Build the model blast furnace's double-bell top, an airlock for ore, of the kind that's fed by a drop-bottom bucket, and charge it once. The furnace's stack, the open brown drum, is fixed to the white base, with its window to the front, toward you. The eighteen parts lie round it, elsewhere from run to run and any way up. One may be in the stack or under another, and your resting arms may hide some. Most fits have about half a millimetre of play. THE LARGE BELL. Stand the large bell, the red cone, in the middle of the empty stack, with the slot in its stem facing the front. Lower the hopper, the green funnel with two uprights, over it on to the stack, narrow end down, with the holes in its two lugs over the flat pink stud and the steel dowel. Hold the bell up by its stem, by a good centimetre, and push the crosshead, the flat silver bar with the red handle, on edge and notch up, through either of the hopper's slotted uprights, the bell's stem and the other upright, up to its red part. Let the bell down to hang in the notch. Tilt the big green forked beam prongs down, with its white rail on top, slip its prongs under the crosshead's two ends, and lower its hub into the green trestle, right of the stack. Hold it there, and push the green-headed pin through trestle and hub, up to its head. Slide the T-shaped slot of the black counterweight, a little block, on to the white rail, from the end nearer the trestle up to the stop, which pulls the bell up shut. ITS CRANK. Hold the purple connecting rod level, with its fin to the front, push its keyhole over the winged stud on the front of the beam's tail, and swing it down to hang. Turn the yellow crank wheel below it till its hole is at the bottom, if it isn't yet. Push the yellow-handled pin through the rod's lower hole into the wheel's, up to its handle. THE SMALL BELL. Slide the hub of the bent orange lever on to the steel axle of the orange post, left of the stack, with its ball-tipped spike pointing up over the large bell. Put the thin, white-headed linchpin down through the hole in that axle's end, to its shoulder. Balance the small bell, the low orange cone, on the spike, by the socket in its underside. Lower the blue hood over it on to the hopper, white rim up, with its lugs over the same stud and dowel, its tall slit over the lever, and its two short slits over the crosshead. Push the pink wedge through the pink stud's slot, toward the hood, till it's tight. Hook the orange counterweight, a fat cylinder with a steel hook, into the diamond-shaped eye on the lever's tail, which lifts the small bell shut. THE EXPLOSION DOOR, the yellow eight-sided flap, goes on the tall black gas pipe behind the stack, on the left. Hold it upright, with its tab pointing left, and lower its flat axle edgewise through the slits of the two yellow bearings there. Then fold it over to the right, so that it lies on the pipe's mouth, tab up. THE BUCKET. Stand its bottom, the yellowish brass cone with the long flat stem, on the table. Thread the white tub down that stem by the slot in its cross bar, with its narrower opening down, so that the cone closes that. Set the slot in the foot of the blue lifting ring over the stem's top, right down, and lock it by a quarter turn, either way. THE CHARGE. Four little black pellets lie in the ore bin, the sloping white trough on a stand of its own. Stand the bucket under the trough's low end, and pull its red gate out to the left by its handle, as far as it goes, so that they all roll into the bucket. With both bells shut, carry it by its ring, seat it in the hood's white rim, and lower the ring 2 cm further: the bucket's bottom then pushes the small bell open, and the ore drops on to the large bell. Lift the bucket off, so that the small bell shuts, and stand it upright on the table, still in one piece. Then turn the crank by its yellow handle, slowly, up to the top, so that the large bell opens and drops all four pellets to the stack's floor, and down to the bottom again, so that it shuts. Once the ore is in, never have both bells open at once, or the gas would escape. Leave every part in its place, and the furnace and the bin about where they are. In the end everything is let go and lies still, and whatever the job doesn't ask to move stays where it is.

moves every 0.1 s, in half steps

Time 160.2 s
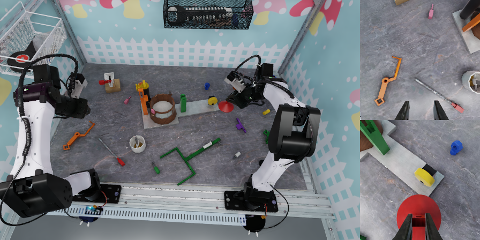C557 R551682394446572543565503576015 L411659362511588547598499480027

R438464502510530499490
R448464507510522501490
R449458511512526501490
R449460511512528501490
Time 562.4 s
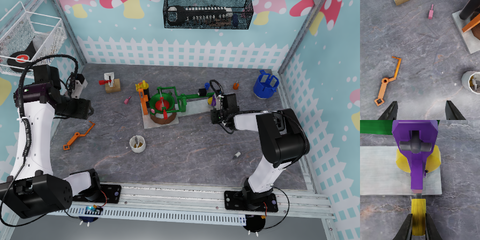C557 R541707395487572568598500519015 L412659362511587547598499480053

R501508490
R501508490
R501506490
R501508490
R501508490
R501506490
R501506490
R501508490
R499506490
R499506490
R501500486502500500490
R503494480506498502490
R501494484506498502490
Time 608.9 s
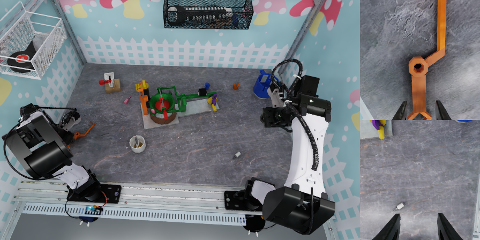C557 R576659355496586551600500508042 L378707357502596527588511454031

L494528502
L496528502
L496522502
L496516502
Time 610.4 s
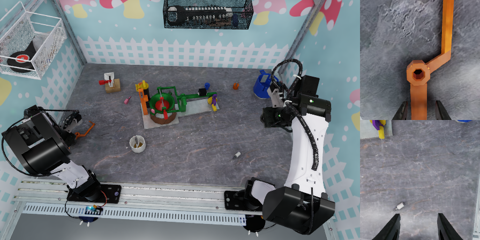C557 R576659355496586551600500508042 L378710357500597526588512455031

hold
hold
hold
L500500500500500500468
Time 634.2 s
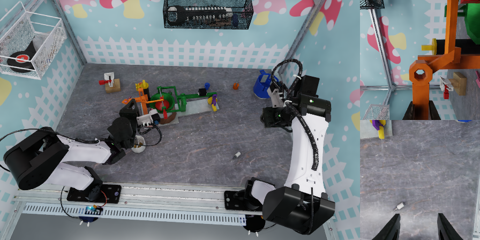C557 R576659355496586551600500508043 L453666382501504600498600496016

L496512492
L496508494
L498504498
hold
L500504498
L500504498
L500504498
L500504498
L500504498
L498504498
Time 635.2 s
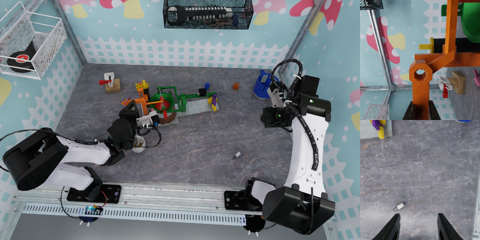C557 R576659355496586551600500508043 L453667381501504600497600496016

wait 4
L498502506
L495504512
L495504516
L495504518
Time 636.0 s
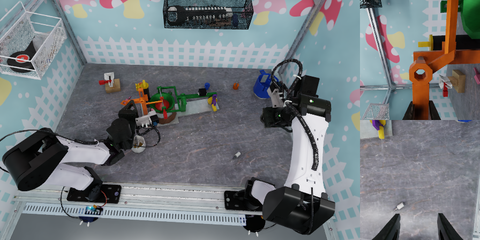C557 R576659355496586551600500508043 L452668382500505600497600495016

L501502514
L507500510
L508498508
L506496508
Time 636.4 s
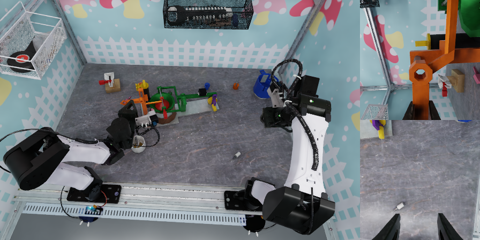C557 R576659355496586551600500508043 L451668382500505600496600495016

L506496508
L506496508
L506494508
L504496508
L504494508
L504494508
L504494508
L504494508
L504494508
L504494508
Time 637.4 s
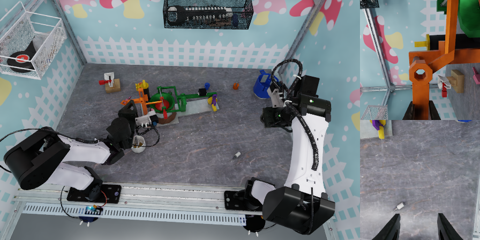C557 R576659355496586551600500508043 L452669383501506600496600494016

L506494506
L504492504
L504490504
L504490504
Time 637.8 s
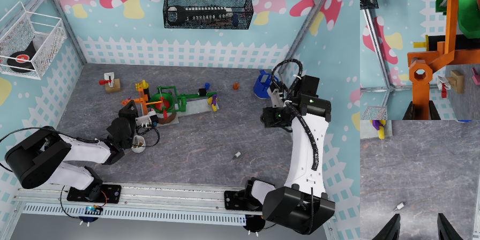C557 R576659355496586551600500508043 L452669383501506600496600494016

L504490504
L504490504
L504490504
L504490504
L504486506502498498490
L506484506
L506486506
L504492504
L500500500
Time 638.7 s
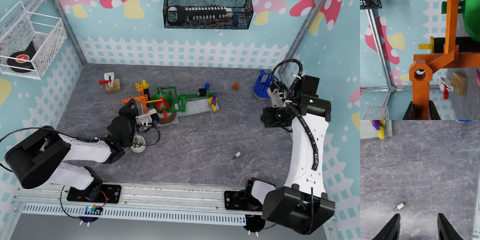C557 R576659355496586551600500508043 L452668384501505600497600495016

L498504500
L500504498
L500504498
hold
L498504500
L498504500
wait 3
L498500502
L496500506
L496498508
L497498512
L499494510
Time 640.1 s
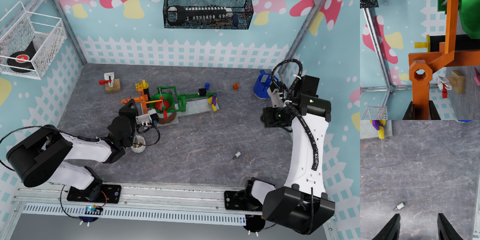C557 R576659355496586551600500508043 L452669384500506600496600494016

L500492508
L500492506
L500492506
L498492506
L498492506
L498492506
L498490506
L498492506
L498492506
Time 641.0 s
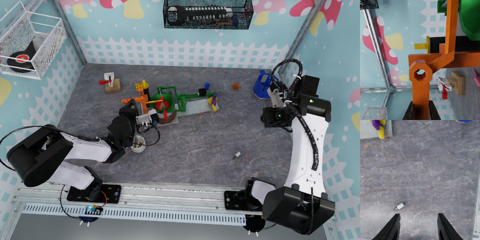C557 R576659355496586551600500508043 L452669384501506600496600494016

L498492506
L498492506
L500492506
L500492506
L500492506
L500492506
L500492506
L500492506
L500492506
L500492506
L500492506
L500492506
L500492506
L500492504
L500492506
L500492506
L500492504
L500492504
L500492504
L498492504
L498492504
L498492506
L498492508
L499492510
L497492512
L497492512
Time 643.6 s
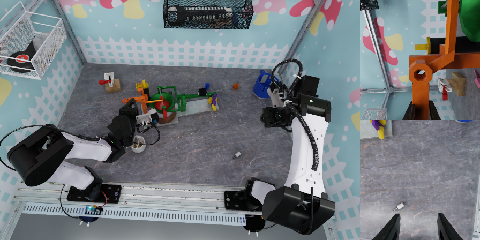C557 R576659355496586551600500508043 L452669385502506600496600494015

L496492508
L498492506
L498494506
L498494506
L498494506
L498494506
L498494506
L498492506
L498494506
L498494506
L498494506
L498494506
L500494500
L500496494
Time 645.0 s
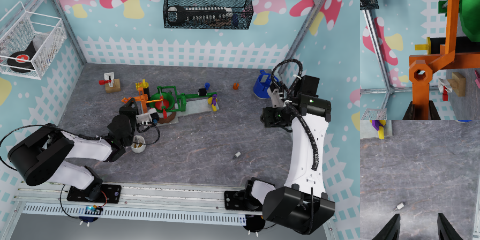C557 R576659355496586551600500508043 L452669385502506600496600494015

L501498490500500500490
L503500484
L501500484
L499500486
L499502488
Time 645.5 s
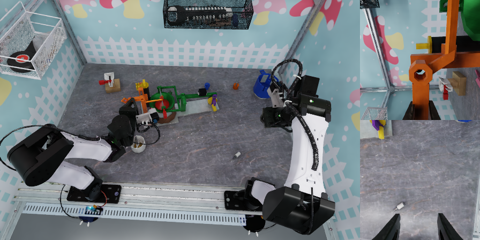C557 R576659355496586551600500508043 L452668385501505600496600495015

L499504488
L501504488
L501504488
L501504488
L501504488
L501504488
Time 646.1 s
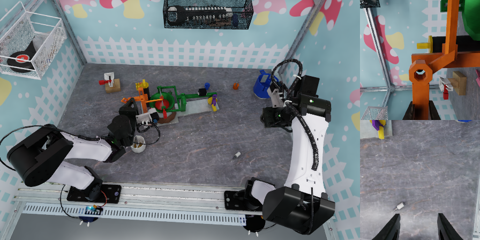C557 R576659355496586551600500508043 L452667385501505600497600495015

L499506490
L498510492
L498514494
L498514494
L498514496
L497510490
L497506484498500502490
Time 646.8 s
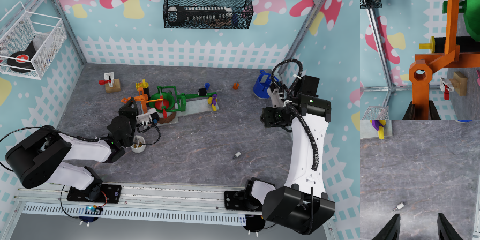C557 R576659355496586551600500508043 L452667384501504600497600496015

L497506482
L495508488
L496514494
L496516496
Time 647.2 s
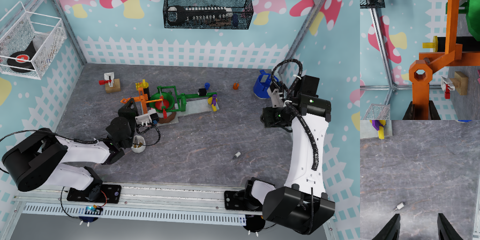C557 R576659355496586551600500508043 L452666383501503600498600497015

L496514496
L496516496
L498516496
L498514496
L498514496
L498514496
L498514496
L498514496
L498514496
L498514496
L498512496
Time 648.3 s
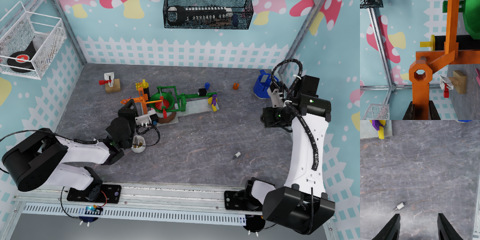C557 R576659355496586551600500508043 L452667382501504600497600496015

L500508498
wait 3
L498502506
L495502510
L495502516
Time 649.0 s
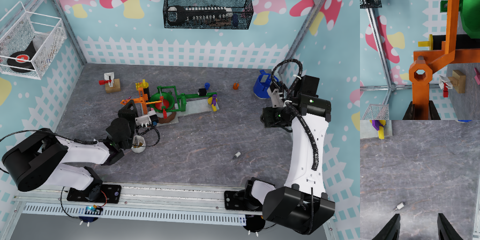C557 R576659355496586551600500508043 L452667382500505600497600495015

L495502518
L499502514
L505496510
L506494508
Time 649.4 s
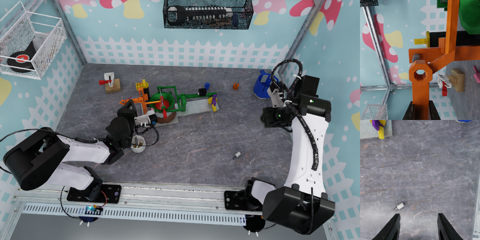C557 R576659355496586551600500508043 L451669383500506600496600494015

L506494508
L504494508
L504492508
L504492508
L504492508
L504492508
L504492508
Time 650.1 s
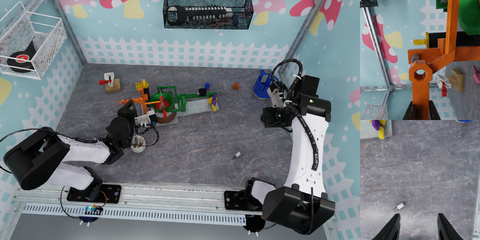C557 R576659355496586551600500508043 L451669383500506600495600494015

L504492508
L504490508
L502486506506500496490
L502486504506500496490
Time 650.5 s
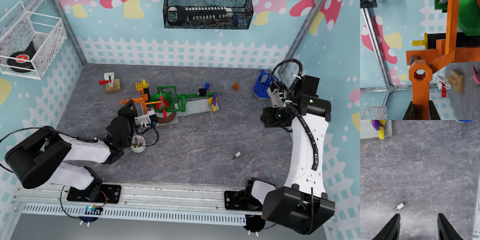C557 R576659355496586551600500508043 L451669384501506600495600494015

L502488504
L502488504
L502490502
L502490502
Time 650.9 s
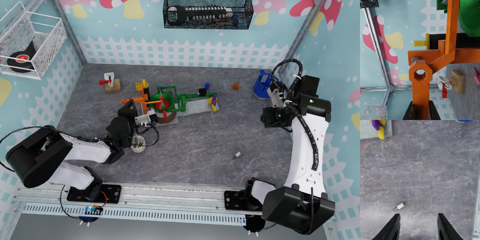C557 R576659355496586551600500508043 L451669384501505600496600495015

L502490502
L502490502
L502490502
L502492502
L500492502
L500492502
L500494502
L500494502
L500494502
L500494502
L500494502
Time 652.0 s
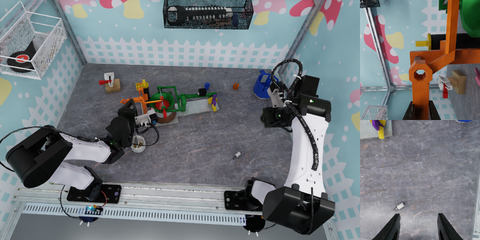C557 R576659355496586551600500508043 L451668384501505600496600495015

L500496502
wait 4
L500498504
L500498508
L500500506
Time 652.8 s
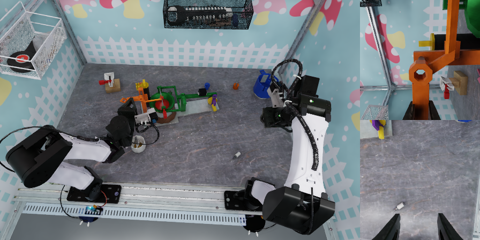C557 R576659355496586551600500508043 L451667385500504600497600496015

L502504504
L502504500
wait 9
L500502502
L500502506
L498502508
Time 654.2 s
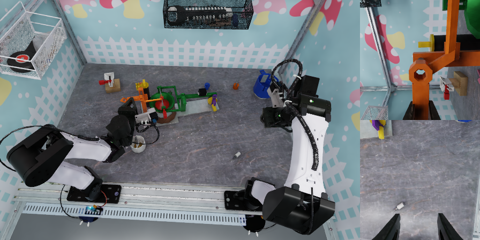C557 R576659355496586551600500508043 L451667385501504600497600496015

L499502510
L497502510
L495502510
L494500508
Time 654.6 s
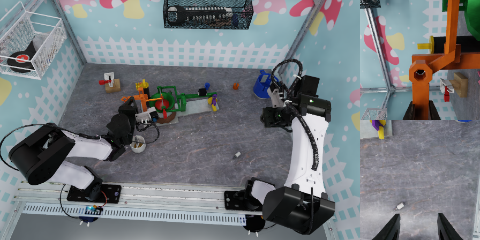C557 R576659355496586551600500508043 L451668387502504600497600496015

L494500504
L496500502
L496500502
L496500502
L496500502
L496500502
L496500502
L496502500
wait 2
L496500504
L494500508
L495500512
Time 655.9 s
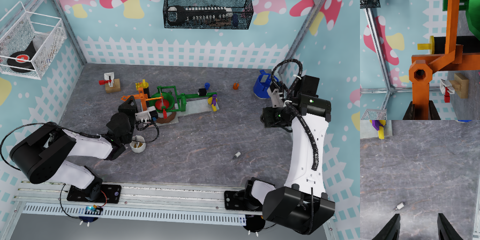C557 R576659355496586551600500508043 L451668388502504600497600496015

L493500512
L494500508
L496500504
L496500500
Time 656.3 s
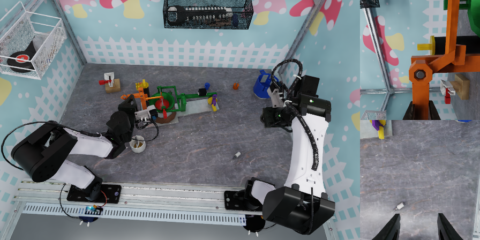C557 R576659355496586551600500508043 L451668389502504600497600496015

L496500500
L496500500
L496500500
L496500500
L496500500
L496500500
hold
L496500500
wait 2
L498500504
L498500506500500500490
L499500512
L497500514
L497500516
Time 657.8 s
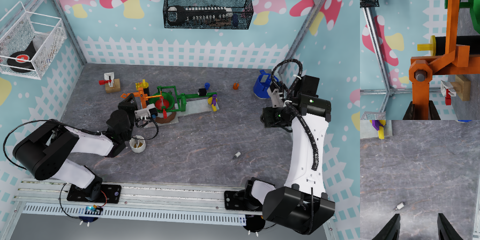C557 R576659355496586551600500508043 L451668391502504600497600496015

L497500516
L499500510
L498500506
hold
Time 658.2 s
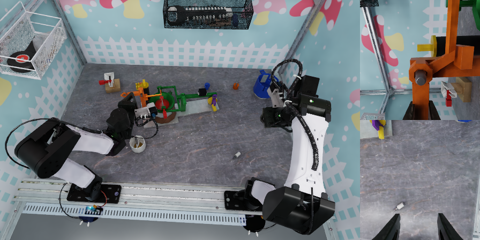C557 R576659355496586551600500508043 L450668392502504600497600496015

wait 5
L500500502500500500528
L500500502500500500528
L500500502500500500523
L508502500
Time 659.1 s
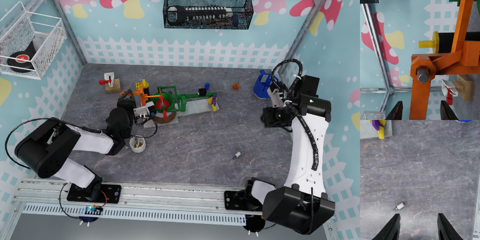C557 R576659355496586551600500508043 L449667393501504600497600496042

L508504500
L508504498
L508502498
L508502498
L508502498
L508502498
L508502498
L508502498
L508502498
L506502498
L504502500
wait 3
L502502498
L502504498
L502504498
L502502498
hold
hold
R494516494494514502500 L500502472
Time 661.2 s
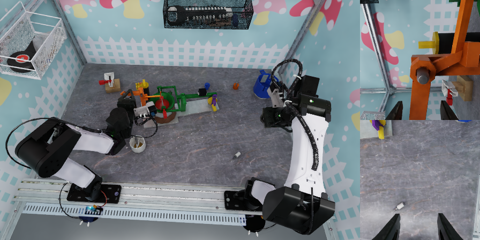C557 R576659355496586550600500507043 L449667393501504600497600496042

R485530489486526505500 L501500446
R481544483480538507500 L488498431494496492500
R483548481478546509500 L470502432485488485500
R487550479476554509495 L455510450475480475500
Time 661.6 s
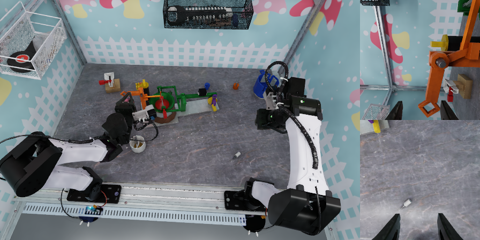C557 R572665353499590543600504494042 L450662384502502600505600498042

R489552479476556507495 L448526465464476470500
R487554477474556507495 L448538475458476470500
R489556475474556507500 L453534479458476468500
R489556475472556508500 L451532477458476466500
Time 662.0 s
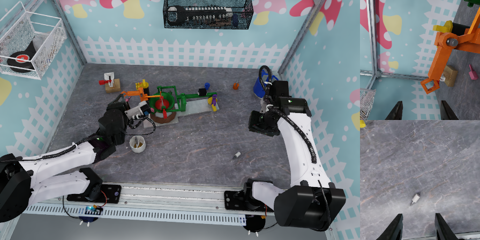C557 R568672352502595532596507472037 L444660380495516599523596486042

R489554475474556507500 L450532473458476464500
R487556475472556506500 L446530471458474464500
R486556473472554506500 L448530469458474464500
R486554471472554506500 L452530469458476462500
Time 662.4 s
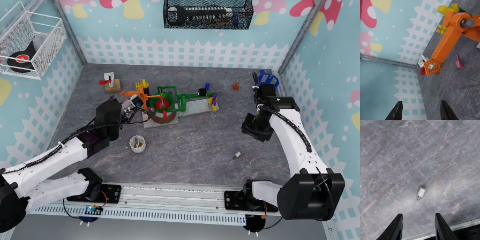C557 R565680351503598519586507449037 L437660378488533594543587475042

R486554471472554506500 L454528467460478462500
R484556471474552505500 L454524465460478460500
R482562471474552505500 L458522462462480460500
R485564475478544503500 L460518462462480458500
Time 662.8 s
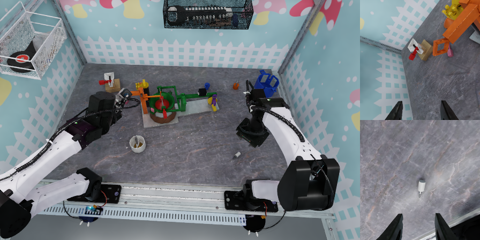C557 R564688348503600506571502430037 L430660375485550586562572469042

R487564481482534503500 L464518462462482458500
R491558488490524503500 L466516462462482458500
R494552492494514500500 L470516462461482456500
R496538496496508500500 L474520461461484456500
